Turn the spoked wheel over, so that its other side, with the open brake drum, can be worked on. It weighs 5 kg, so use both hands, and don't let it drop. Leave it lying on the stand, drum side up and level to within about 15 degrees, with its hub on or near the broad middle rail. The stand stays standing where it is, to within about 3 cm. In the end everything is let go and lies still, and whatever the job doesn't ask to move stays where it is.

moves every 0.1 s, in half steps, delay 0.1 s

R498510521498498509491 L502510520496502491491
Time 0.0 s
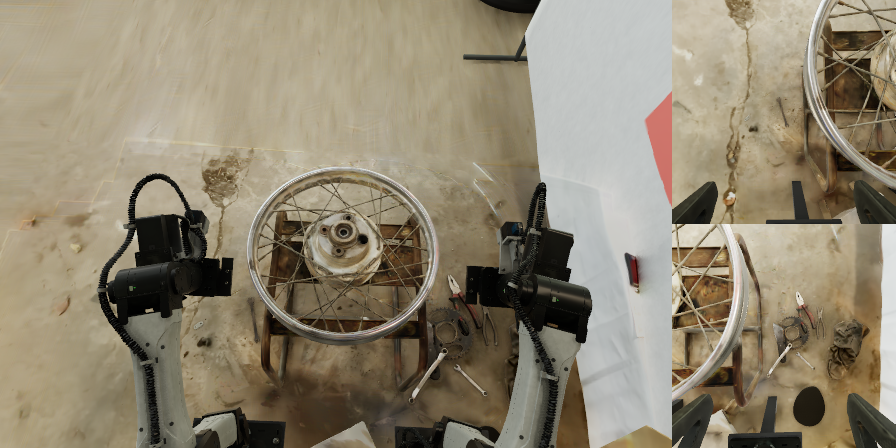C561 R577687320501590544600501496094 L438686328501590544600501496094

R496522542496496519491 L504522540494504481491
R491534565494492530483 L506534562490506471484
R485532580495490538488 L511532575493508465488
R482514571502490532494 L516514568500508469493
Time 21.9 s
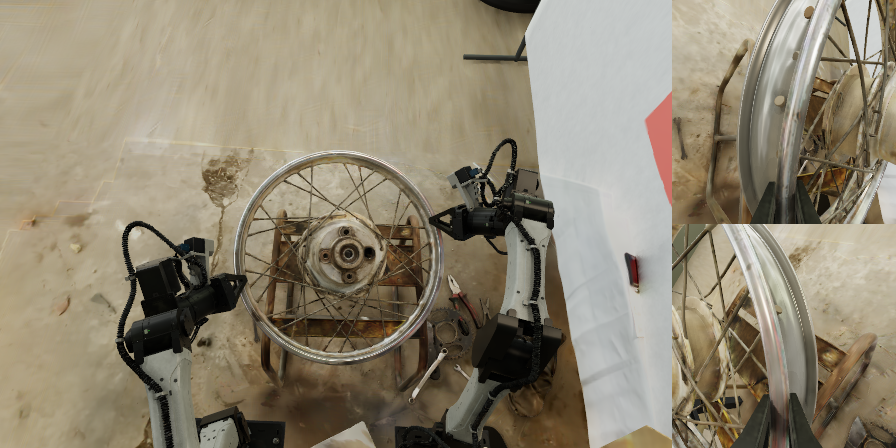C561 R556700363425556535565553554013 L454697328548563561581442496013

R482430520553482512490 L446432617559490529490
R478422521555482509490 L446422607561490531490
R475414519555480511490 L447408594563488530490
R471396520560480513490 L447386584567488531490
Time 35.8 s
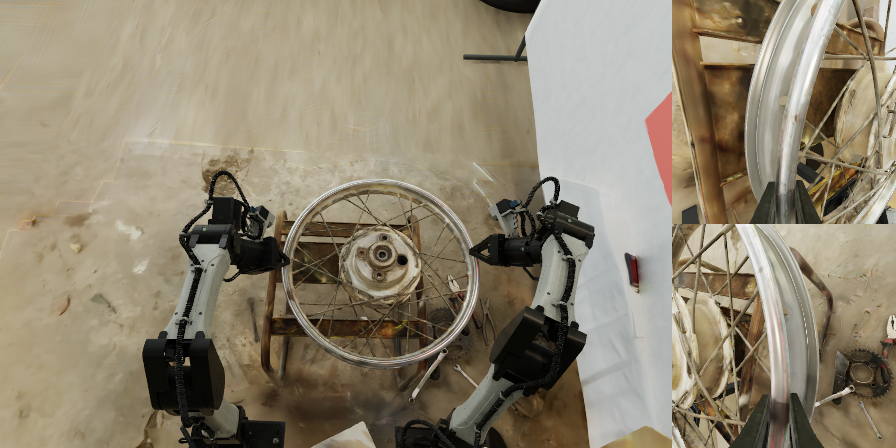C561 R582718352439573531579558520014 L473720348559579516580440496013

R517496493501506504490 L524500495493504495490
R517496493501506504490 L523500493493504495490
R515496493501506504490 L521500494493504495490
R515496493501506504490 L521500494493504495490
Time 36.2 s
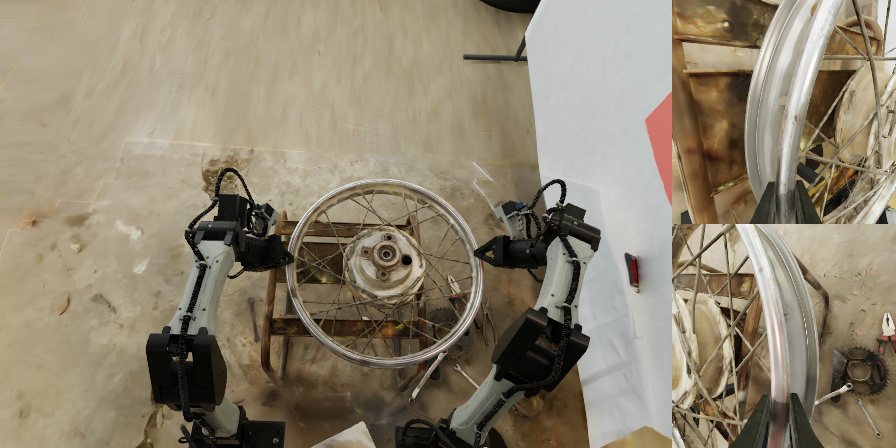C561 R585718351440573532580558518014 L476720349560579515580440495013

R513496493501506506490 L519500492493504495490
R511496494501506506490 L519500492493504495490
R507496495501504506490 L516500491493504495490
R505496497501504506490 L512500487493502495490
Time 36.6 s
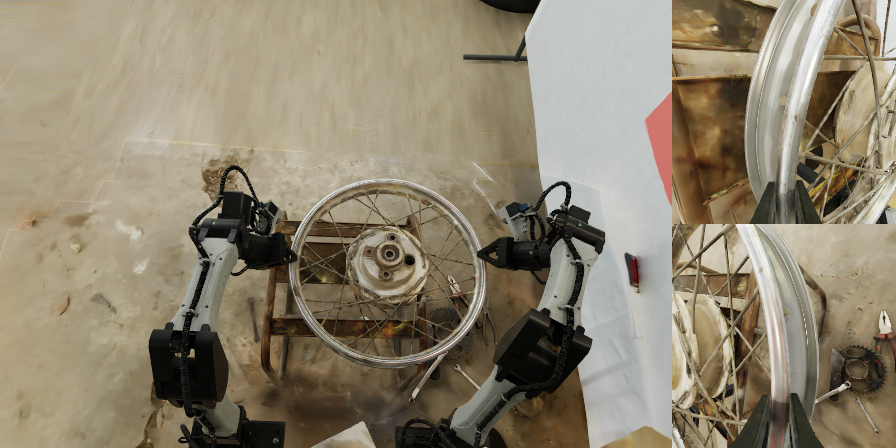C561 R586718350440573533580558517014 L477720350560579514580440493013

R502496498 L509500486493502495490
R502496498 L509500486493502495490
R502496498 L509500486493502495490
R500496498 L507500486493502495490
R502496498 L507500486493502495490
R502496498 L507500486493502495490
R502496498 L507500486493502497490
R502496498 L507500486493502497490
R502496498 L507500486493502497490
R500496498 L507500486495502497490
R500496500 L505500487495500497490
R500496500 L505500487495500497490
R498496500 L506500489495500497490
R498496500 L504500489495500497490
R498496500 L504500489495500497490
R496496503 L502500489
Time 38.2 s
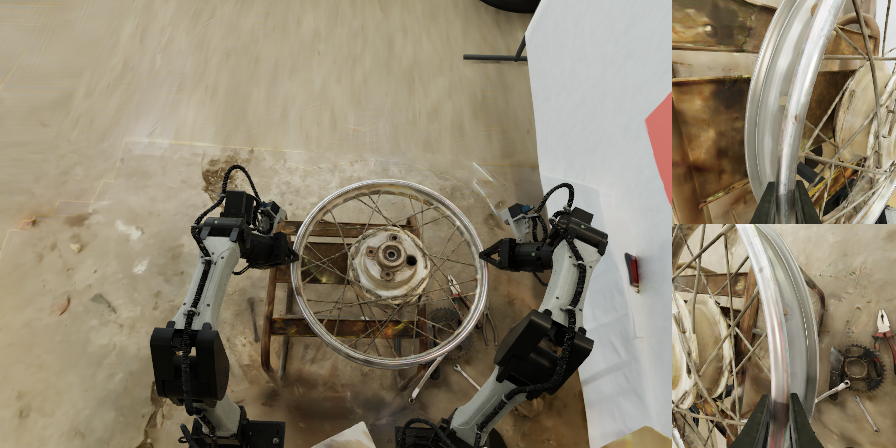C561 R587718350441573533580558516014 L478720350560579513580440493013

R495496503 L502500489
R495496503 L502502489
R495494503 L502502489
R495494503 L502502491
R495494503 L500502492
R495494503 L500502492
R495494503 L500502492
R495494503 L500502492
R495494503 L500502492
R495494503 L500502492
R493496504 L501500494
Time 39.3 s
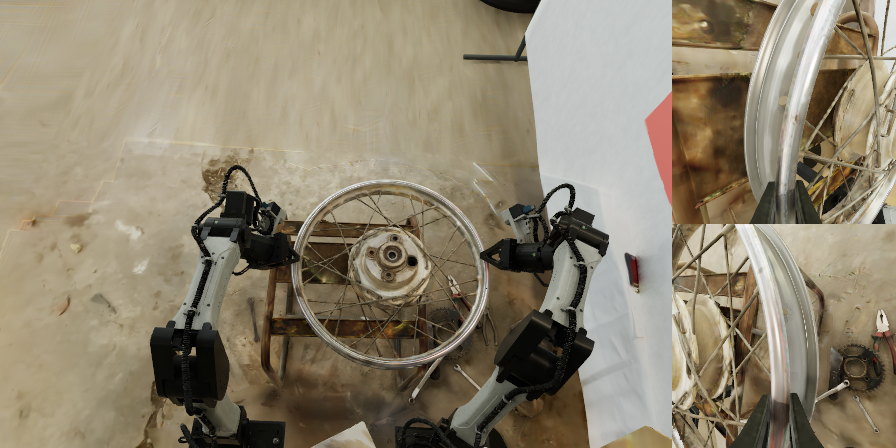C561 R588718349441573534580558516014 L479720350561578512579439493013

R493496504 L499500494
R493496504 L499500496
R493496504
R494504499498500502490 L497508495496500503490
R497510496496500501490 L496512493
R497514495 L496516491495500505490
R498520492492498500490 L494520489493500505490
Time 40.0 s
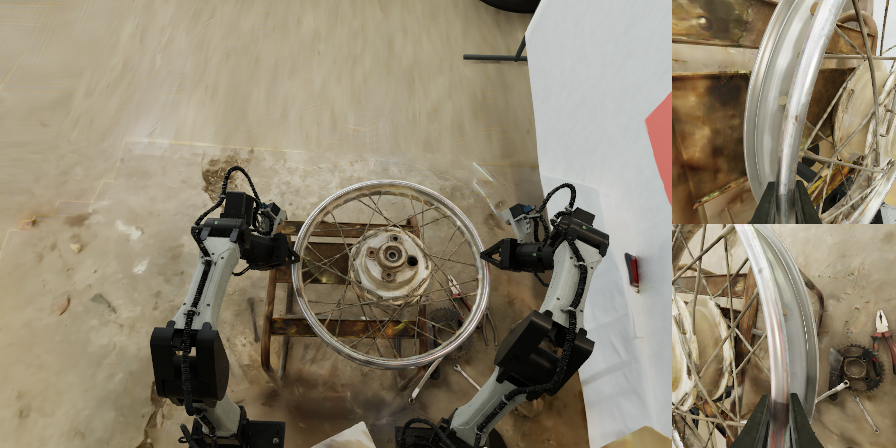C561 R588718350441573534580557516014 L479720350562578512578438494013

R500526490490498500490 L493524487491500508490
R500528488489498498490 L491526487491500508490
R502532487487498498490 L491530485489500508490
R501536485487498496490 L491534484487500509490
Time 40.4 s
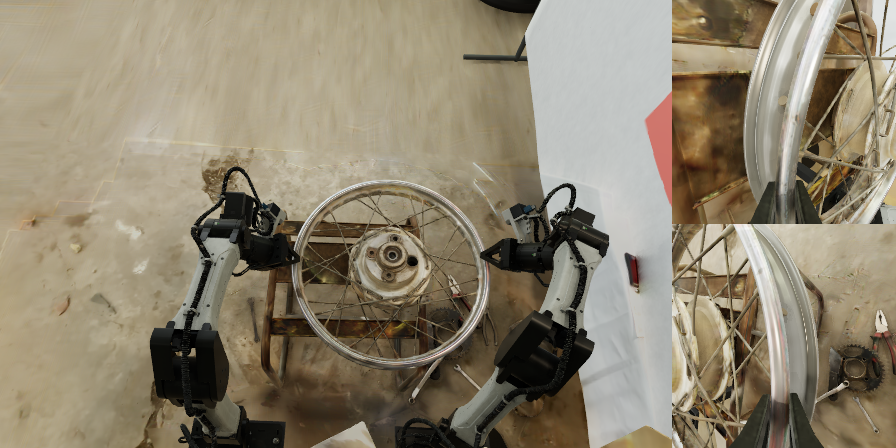C561 R588718350441573534580557516014 L479720350562577512578438494013

R501536485487496496490 L491534484487500509490
R501536485487496496490 L491534484488500511490
R501536485487496496490 L491534484488500511490
R501534485487496496490 L491534484488500511490
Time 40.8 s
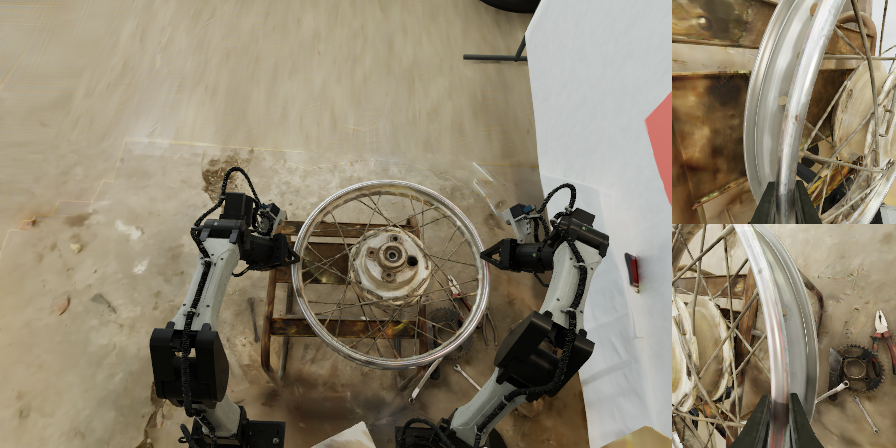C561 R588718350441573535581557516014 L479720350562577513578438494013

R501536485487496496490 L491534484488500511490
R501534485487496496490 L491534485488500511490
R501532485487496496490 L491534485488500511490
R501530485487498496490 L489534486488500511490
R501530485487498496490 L489534486488500511490
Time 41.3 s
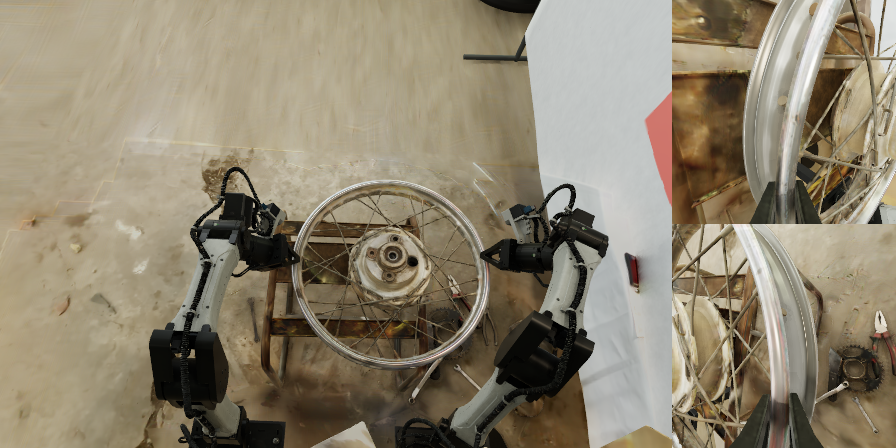C561 R588718350441573535581557516014 L479720349562577513578438494013

R501528485487498498490 L489534488488500511490
R501526485487498498490 L489534488488500511490
R501526485487498498490 L487534488488498511490
R501526485487498498490 L487534488488498511490
R502524487487498498490 L487532488487498509490
R502524489489498498490 L487532488487498509490
R502524489489498498490 L487532488487498509490
R502524489489498498490 L489532488487500509490
R502524489489498498490 L489532488489500508490
R502524489489498498490 L489532488489500508490
R502524489489498498490 L489532488489500508490
R502524489489498498490 L489532488487500509490
R502524489489498498490 L489532488487500509490
R502524489489498498490 L489532488487500509490
R502524489489498498490 L489532488487500509490
R502524489489498498490 L489532488487500509490
R502524489489498498490 L489532488487500509490
R502524489489498498490 L489532488487500509490
R502524489489498498490 L489532488487500509490
R502524489489498498490 L489532488487500509490
R502524489489498498490 L489532488487500509490
R502524489489498498490 L489532488487500509490
R502524489489498498490 L489532488489500508490
R502524489489498498490 L489532488487500509490
R502524489489498498490 L489532488487500509490
R502524489489498498490 L489532488487500509490
R502524489489498498490 L489532488487500509490
R502524489489498498490 L489532488487500509490
R502524489489498498490 L489532488487500509490
R502524489489498498490 L489532488487500509490
R502524489489498498490 L489532488487500509490
R502524489489498498490 L489532488487500509490
R502524489489498498490 L489532488487500509490
R502524489489498498490 L489532488487500509490
R502524489489498498490 L489532488487500509490
R502524489489498498490 L489532488487500509490
R502524489489498498490 L491532487487500509490
R502524489489498498490 L489532488487500509490
R502524489489498498490 L489532488487500509490
R502524489489498498490 L489532488487500509490
R502524489489498498490 L489532488487500509490
R502524489489498498490 L489532488487500509490
R502524489489498498490 L489532488487500509490
R502524489489498498490 L489532488487500509490
R502524489489498498490 L489532488487500509490
R502524489489498498490 L489532488487500509490
R502524489489498498490 L489532488487500509490
R502524489489498498490 L489532488487500509490
R500518492492498500514 L494524489491500506514
R496512493496498499508 L498516490495500503508
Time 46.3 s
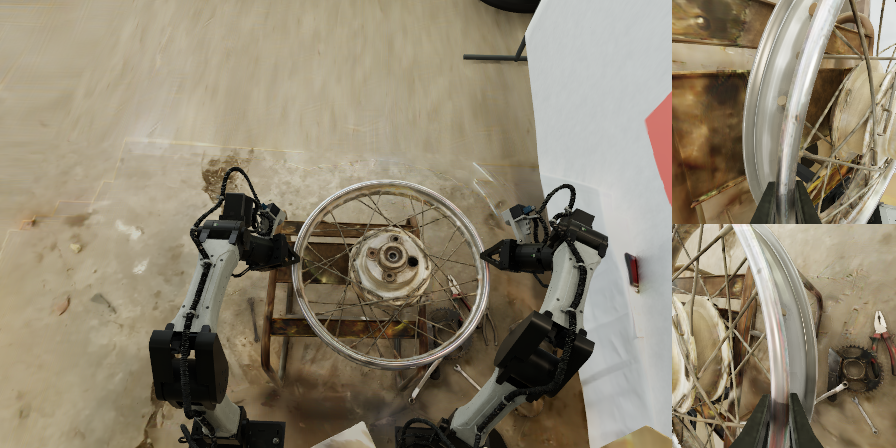C561 R588718350442573535581556517014 L479720349563577513578437494013

R495508495496500501521 L498512492496500503521
R487516498489506508512 L498490523516504501513
R490534500480508514519 L495482534525504501519
R492544500475510517512 L494474540529506502512
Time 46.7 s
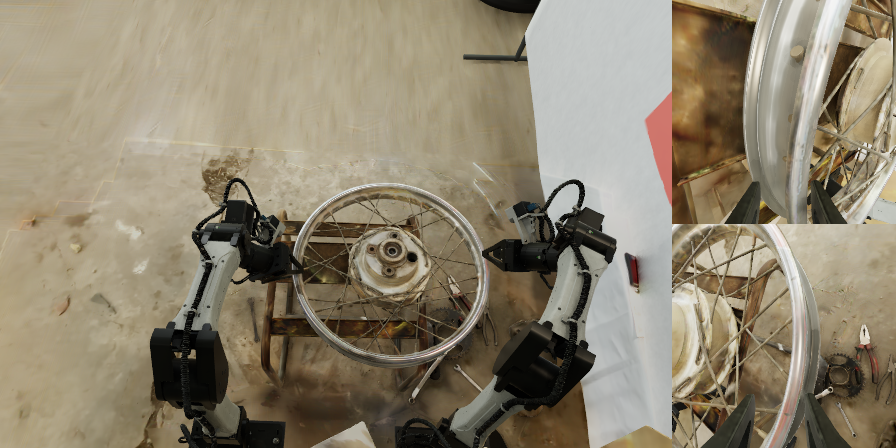C561 R589712348445574539584548526038 L479723343563577504577437505037

R499534496475510519511 L488462541531506502511
R507524493475512519505 L482452540533506502505
R519510484476516525511 L469432541537508501508
R524504477476520531508 L462414542543510502506
